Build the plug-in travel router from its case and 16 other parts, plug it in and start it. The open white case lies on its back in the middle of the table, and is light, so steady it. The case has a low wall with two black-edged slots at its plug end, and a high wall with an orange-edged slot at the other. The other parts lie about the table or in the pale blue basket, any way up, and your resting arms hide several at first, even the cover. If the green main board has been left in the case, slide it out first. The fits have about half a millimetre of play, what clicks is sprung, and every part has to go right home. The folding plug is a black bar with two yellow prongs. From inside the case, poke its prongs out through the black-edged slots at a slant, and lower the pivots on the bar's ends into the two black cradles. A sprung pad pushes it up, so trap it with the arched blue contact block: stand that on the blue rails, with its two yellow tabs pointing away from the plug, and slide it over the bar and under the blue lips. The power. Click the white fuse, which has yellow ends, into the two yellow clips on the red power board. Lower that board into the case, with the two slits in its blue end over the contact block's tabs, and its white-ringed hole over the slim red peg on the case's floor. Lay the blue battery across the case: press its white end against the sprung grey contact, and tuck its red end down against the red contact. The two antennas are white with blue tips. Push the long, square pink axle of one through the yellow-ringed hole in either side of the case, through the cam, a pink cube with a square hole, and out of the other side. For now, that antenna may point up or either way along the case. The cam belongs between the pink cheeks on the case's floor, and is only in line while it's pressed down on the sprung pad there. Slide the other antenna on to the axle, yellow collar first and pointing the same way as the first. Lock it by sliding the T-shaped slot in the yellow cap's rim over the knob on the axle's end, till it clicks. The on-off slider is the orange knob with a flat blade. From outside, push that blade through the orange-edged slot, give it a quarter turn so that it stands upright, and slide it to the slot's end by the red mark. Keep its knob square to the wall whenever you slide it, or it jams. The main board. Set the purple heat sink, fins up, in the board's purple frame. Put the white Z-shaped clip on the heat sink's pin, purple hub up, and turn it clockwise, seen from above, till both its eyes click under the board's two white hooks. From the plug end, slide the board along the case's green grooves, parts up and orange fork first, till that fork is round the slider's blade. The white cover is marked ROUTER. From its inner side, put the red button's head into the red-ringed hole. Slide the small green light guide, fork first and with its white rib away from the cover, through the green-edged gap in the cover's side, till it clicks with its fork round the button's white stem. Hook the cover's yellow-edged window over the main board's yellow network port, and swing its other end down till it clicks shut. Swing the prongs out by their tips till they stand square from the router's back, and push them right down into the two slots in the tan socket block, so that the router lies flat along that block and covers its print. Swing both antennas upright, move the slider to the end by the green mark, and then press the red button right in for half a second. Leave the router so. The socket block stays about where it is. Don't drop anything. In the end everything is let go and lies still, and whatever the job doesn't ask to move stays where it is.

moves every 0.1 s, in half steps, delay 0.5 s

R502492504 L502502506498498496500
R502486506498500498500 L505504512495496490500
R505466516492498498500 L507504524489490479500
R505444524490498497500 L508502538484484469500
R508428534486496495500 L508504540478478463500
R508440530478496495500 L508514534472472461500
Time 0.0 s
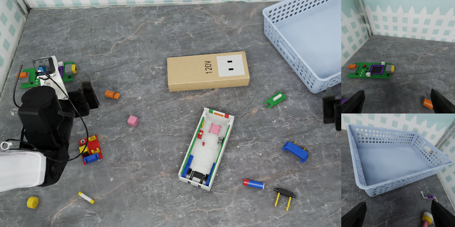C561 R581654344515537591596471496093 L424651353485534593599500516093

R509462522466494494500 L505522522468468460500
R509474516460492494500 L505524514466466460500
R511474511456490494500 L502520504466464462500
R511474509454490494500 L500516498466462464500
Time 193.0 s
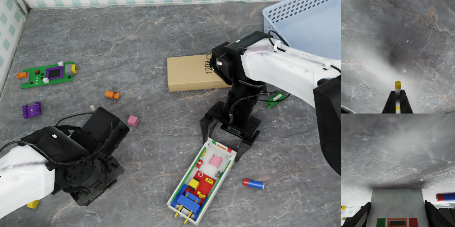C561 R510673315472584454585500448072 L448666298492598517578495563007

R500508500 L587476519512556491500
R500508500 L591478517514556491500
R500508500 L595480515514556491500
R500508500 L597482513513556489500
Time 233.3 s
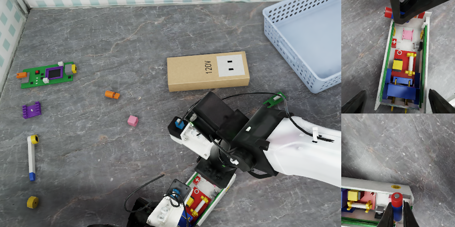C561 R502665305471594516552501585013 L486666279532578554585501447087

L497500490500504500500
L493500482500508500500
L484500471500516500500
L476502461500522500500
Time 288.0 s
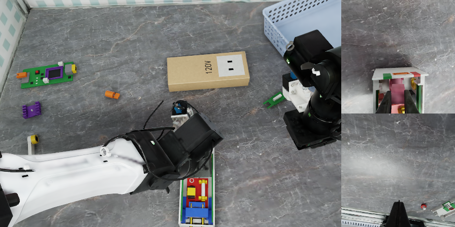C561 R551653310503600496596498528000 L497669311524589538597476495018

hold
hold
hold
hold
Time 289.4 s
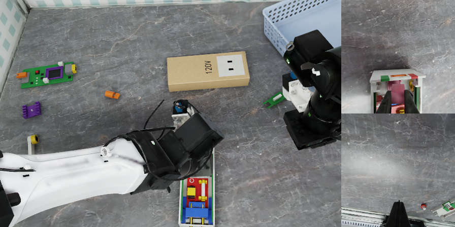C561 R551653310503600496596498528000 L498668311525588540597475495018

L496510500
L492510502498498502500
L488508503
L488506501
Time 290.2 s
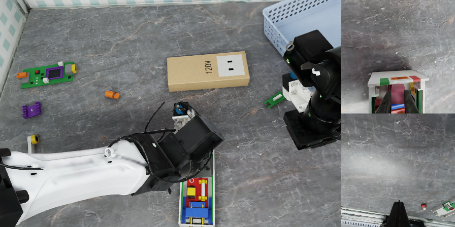C561 R551653310503600496596498528000 L498670311525588540597475495018

L494502496501502520500
L496502498499502526500
L496502498499502528500
L496500498499500528500
L494502496499500528500
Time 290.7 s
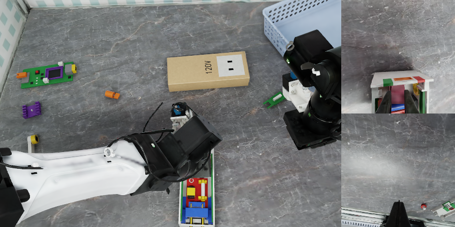C561 R551653310503600496596498528000 L496671312524589540597476496018

L494502496499500528500
L494504496499500524500
L494506496499498522500
L496508496499498516500
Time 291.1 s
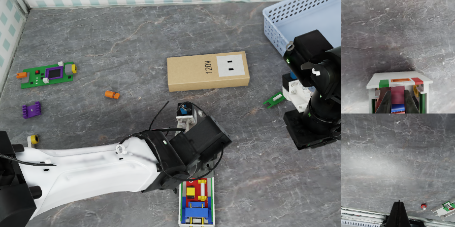C561 R551653310503600496596498528000 L497671312515590541599485495018

L496506496499498512500
L496502496498498508500
L496504496496498506500
L496504496496498506500
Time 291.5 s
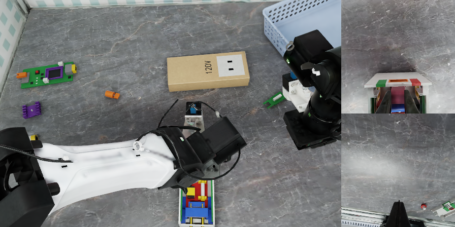C561 R551653310503600496596498528000 L497671312505591542600497494018

L496504496
L496504496
L496504496
L496504496
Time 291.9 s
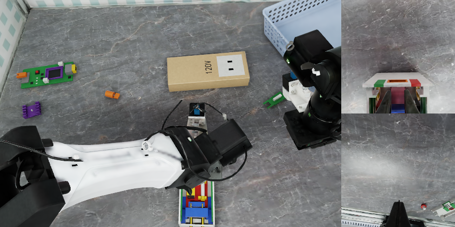C561 R551653310503600496596498528000 L497672312502591542600501495018

L496502498
hold
hold
hold
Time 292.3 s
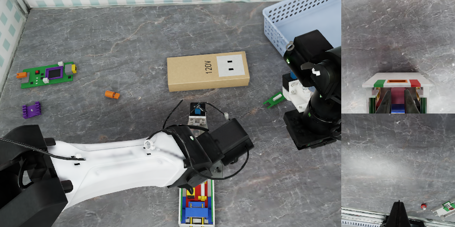C561 R551653310503600496596498528000 L497672312500591541600502495018

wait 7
L500500498
L498498502500500500500
L498496504500498500500
L498496504
L500496502
L500496502
L500496502
L500496502
L502496504
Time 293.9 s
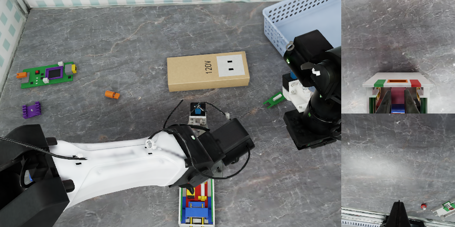C561 R551653310503600496596498528000 L497672312499591541600503495018

L502496504
L502496504
L502496504
L504496504
L504496504
L504496504
L504496504
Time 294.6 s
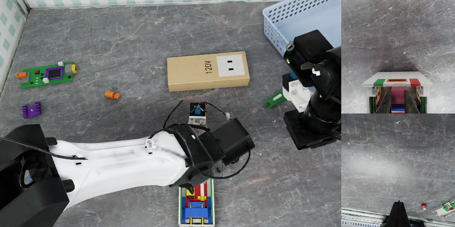C561 R551653310503600496596498528000 L497672311498591541600504495018

L504498504
L504498504
L504498502
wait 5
L502500498
L504500496
L504500494
L504500494
L502500494
L502500496
L502500496
hold
L502500496
hold
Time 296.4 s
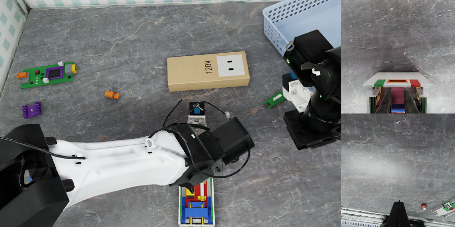C561 R551653310503600496596498528000 L497672312498591541600503497018

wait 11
L498502500500502500515
L498500500500502500515
L498502500500502500510
hold
hold
hold
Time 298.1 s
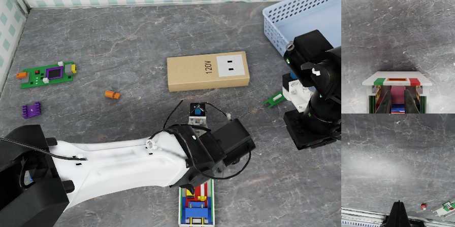C561 R551653310503600496596498528000 L497672311499591541600503496020

L500498500
hold
L500484494
L499474490
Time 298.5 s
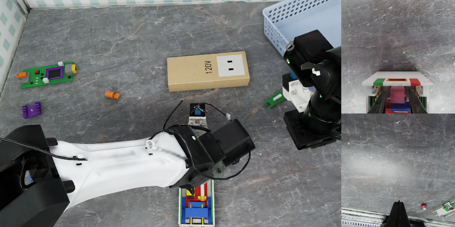C561 R551653310503600496596498528000 L497672311499591541600503496031

L499458482
L501448476
L501454480
L501464490
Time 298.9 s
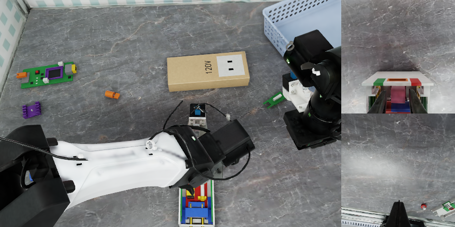C561 R551653310503600496596498528000 L497672311499591541600503496031

L500478496
L498486500
L502486502
L504484502
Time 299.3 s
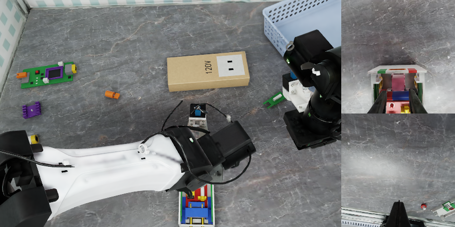C561 R551653310503600496596498528000 L497668308500591541600503494031

L504484504502494498500
L504486504
L502492502
hold
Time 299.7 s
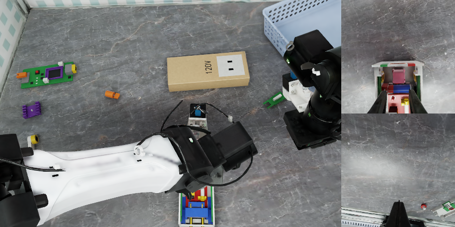C561 R551653310503600496596498528000 L497666307499592540600504494031

hold
hold
hold
hold
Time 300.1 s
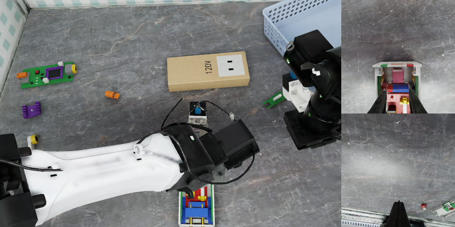C561 R551653310503600496596498528000 L497664308499591541600503496031

R506502506502506500528
R515506513504510500528
R533514526510524501517
R548520537514534501500
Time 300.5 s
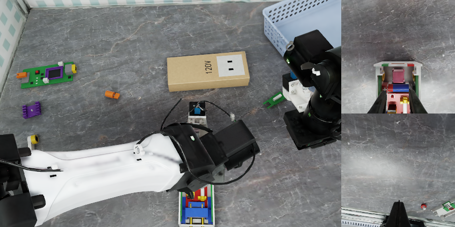C561 R551653310503600496596498528000 L497664308499591541600503496031

R560526541516542501500
R565524547520546501500
R569522546524548499500
R573520546526548499500
R576518544526548497500
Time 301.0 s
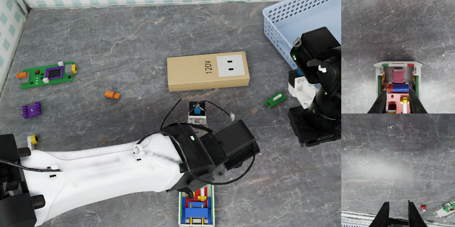C561 R554654313502600498598498521027 L497664308499591541600503496031

R580516542526548497500
R582516538526550497500
R584516534526550495500
R586512529526548495500
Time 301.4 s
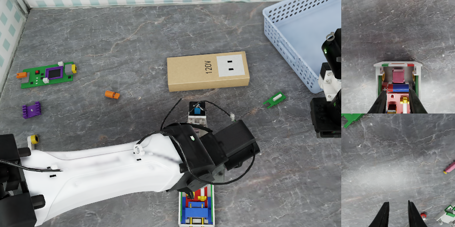C561 R565658318501600505600499497027 L497664308499591541600503496031

R581510526526544495500
R563506523522534495500
R551506519520528493500
R543506518516524493500
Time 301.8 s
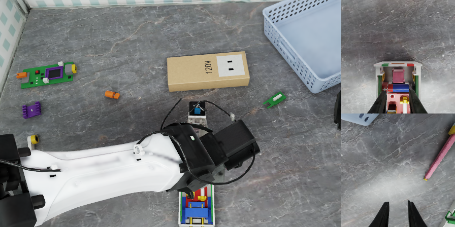C561 R577661323504599514596500471027 L497664308499591541600503496031

R543508514514522493500
R541506510512520495500
R530512508510516495500
R523516509508510496500
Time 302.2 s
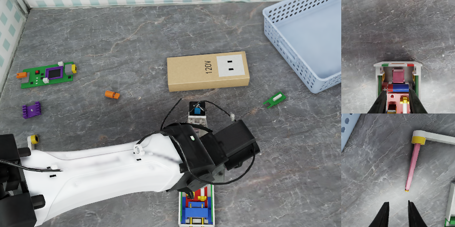C561 R589664325509597521587503451027 L497664308499591541600503496031

R517520509506508496500
R517522509504506496500
R514522507502506496500
R512526505500506496500
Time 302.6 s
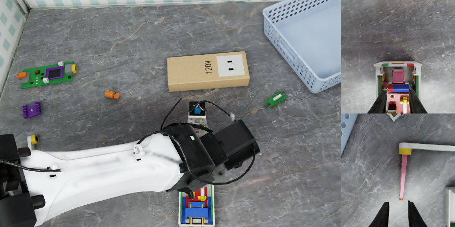C561 R594665327512596525582505443027 L497664308499591541600503496031

R510526501
R510524499
R508520500
R508518500
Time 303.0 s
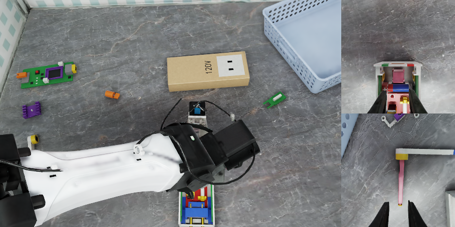C561 R596665328513595528580507441027 L497664308499591541600503496031

R508516498
R508516498
R506514498
R506508498
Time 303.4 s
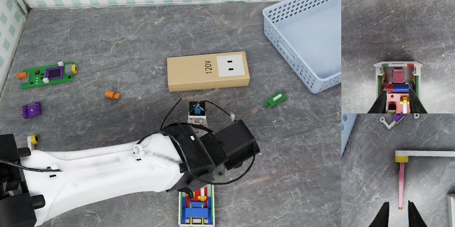C561 R596667329513595529580507440027 L497664308499591541600503496031

R504504500
hold
hold
hold
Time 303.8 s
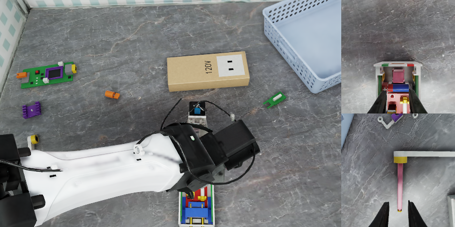C561 R597668328514595528579506440027 L497664308499591541600503496031

hold
hold
R500506502
R502512504502500502500
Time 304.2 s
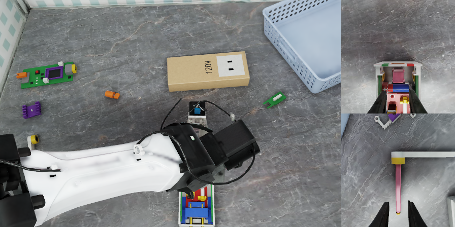C561 R597669328515595528579505439027 L497664308499591541600503496031

R504522508
R505524512
R503522516504498502500
R501512516506498502500
R501510514506498502500
R499510514506496504500
R499514512504496504500
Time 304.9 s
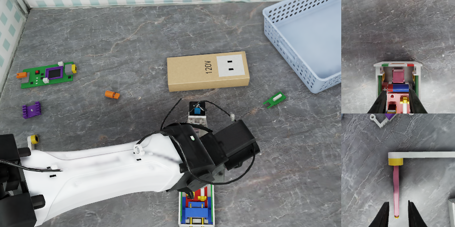C561 R598671328516595527578505438027 L497664308499591541600503496031

R497514512
R495512512502496504500
R495506510502496504500
R494502508502496504500
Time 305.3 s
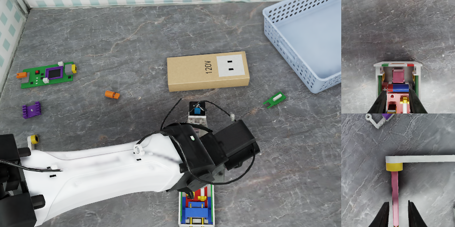C561 R599674330516595528578505438027 L497664308499591541600503496031

R492498508504496504500
R492498508504496504500
R492498506502496504500
R492498504502496504500
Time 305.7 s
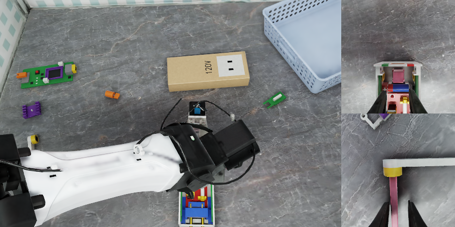C561 R600677330516595528578505437027 L497664308499591541600503496031

R494498504
R496498504
R498498504
hold
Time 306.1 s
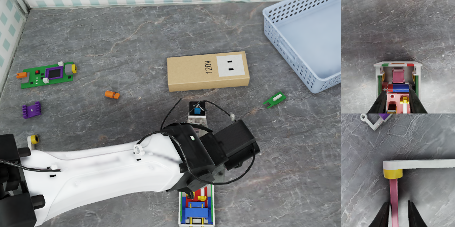C561 R600677331516594529578506437027 L497664308499591541600503496031

hold
hold
R500498502500500498494 L489494513500494500500
R500498502500500498494 L475488527500488500500
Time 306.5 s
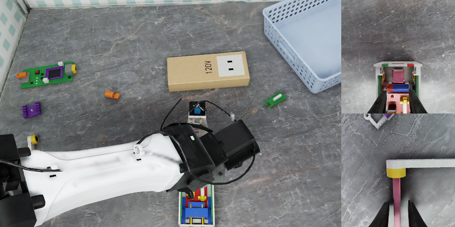C561 R599677331514595529578508438027 L497664308499591541600503496031

R500498502500500498488 L456478542500480498500
R500498502500500498488 L439474553500474500500
R502498502500500498490 L431472554498474500500
R502498502500500498493 L428476548498474502500
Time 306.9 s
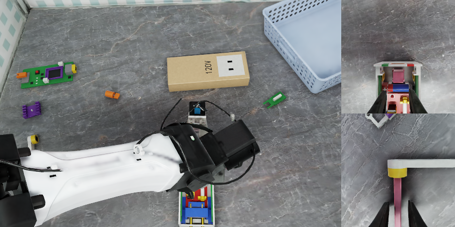C561 R599677331514595530578508439026 L497664308499591541600503496031

R502498502500500498494 L426480544498474502500
R502498502500500498495 L424482542498472502500
R504498500500500498495 L443488529498480502500
R504492500500500498504 L441490525498480502500
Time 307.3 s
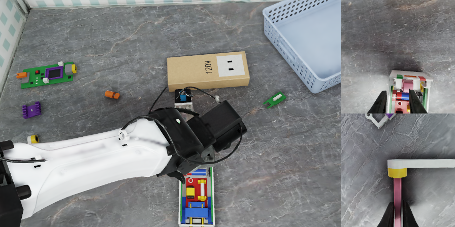C561 R599677331514595530578508439011 L491661315496591541600502507031

R502486502 L435492525498478500500
R502480502 L420492532498472500500
R500480500 L435496523498478502500
R494466502502496500500 L435504516496478502500
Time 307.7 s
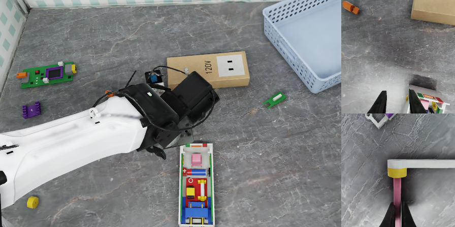C561 R599677331514595530578508438009 L479657323490591540598502521031

R488450505502494498500 L429510512496476502500
R484434509504490496500 L415510515496472502500
R486440509506490496500 L426512508496476502500
R478440507506486494500 L428520502494478502500
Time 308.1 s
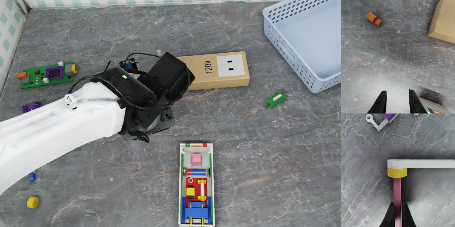C561 R599676331514595529578507438009 L469654329485591539594501534031

R472442505502480492500 L424526498494476502500
R463432512503474490500 L410530499494472502500
R473440511506480492500 L430524500496476500500
R469440512505476488500 L436524497496480500500
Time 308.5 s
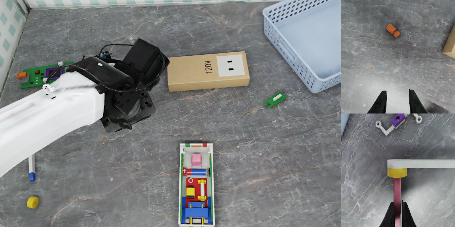C561 R598671333515594530580506441009 L458653333480591538589500546031

R461440512505470486500 L432528496496480498500
R461444512505470486500 L438528493494484498500
R453440517507466486500 L457526486486498497500
R449438517509462481500 L487524483482518493500
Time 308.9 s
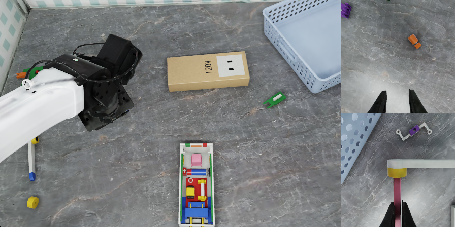C561 R594664335515593532586504449009 L446655334474591532582503557031

R435438520509456479500 L507524476473534489500
R431438520511454477500 L514524469469542488500
R431440518513454477500 L518522465467546486516
R433444516513454477500 L524518463467548486516
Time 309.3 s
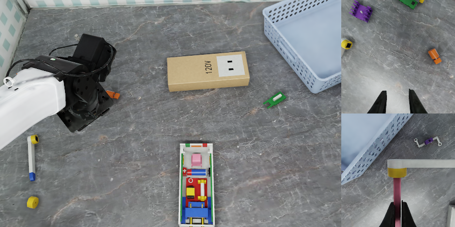C561 R588658337515592536592499462009 L434657334470591528575504566031

R431448514515454477500 L526514465469550484509
R429448516517454477500 L526510467471552482500
R427448514519454477500 L526506469473552479500
R423446516521454479500 L528504468473552477500
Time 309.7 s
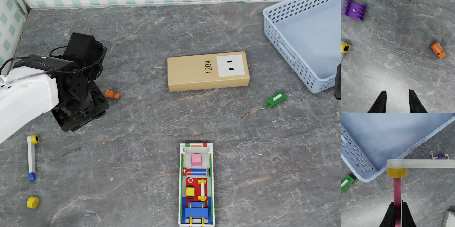C561 R577651341515590542598491484009 L435658333477594523583506555035

R421444514523454481500 L530502468475552475500
R419444512525454481500 L532502468477552473500
R418446508525454481500 L532502466477552473500
R416450506527456481500 L532500466478552471500
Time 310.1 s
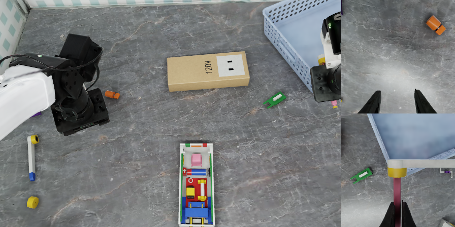C561 R565648342514587548598480509009 L437659328487598515594507534047

R416454500527456483500 L534496466480552469500
R416458494527456483500 L534496466482552469500
R417462486525456483500 L534494466484552467500
R419468482525458481500 L536492468484552465500
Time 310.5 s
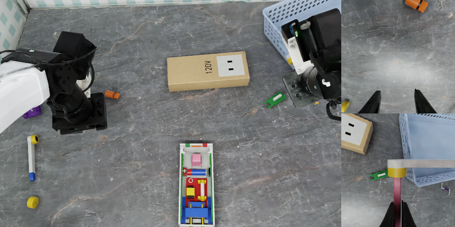C561 R552644342510583555589468532009 L441658325499600507600500510047

R447474489519472487500 L529496474487536473500
R447476485521472489500 L529496474488536471500
R441478481521470489500 L531496472488538469500
R453482482520474491500 L525498477489530473500
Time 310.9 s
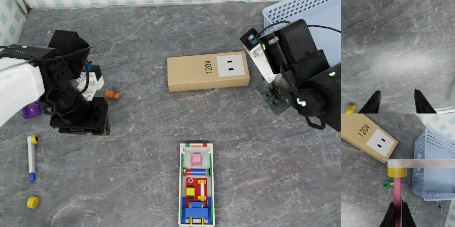C561 R537641341503577564575456549009 L444656322511599500598489486047

R441478477520470491500 L529492478490532470500
R438478473524470491500 L531490478492534466500
R451478479520476495500 L529494480492528470500
R440482469522472493500 L529490480492530468500
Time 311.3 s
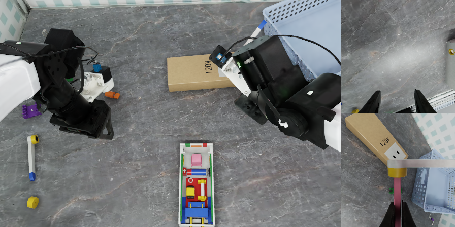C561 R527639338497572569560446559009 L447654319521598494592478467047

R440482469524470493500 L533486478494532464500
R451484475522476495500 L529488482494528468500
R444488465522472495500 L529486480496528466500
R442490463524472495500 L531482480496530462500
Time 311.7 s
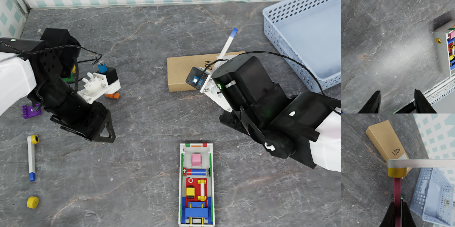C561 R517640334491568573545438564009 L449652317530595490583469453047

R448492467522476497500 L529484482496524466500
R444498461522474497500 L531480484498526464500
R444506461524474497500 L533478484498526462500
R448512461522476495500 L529478486498524462500
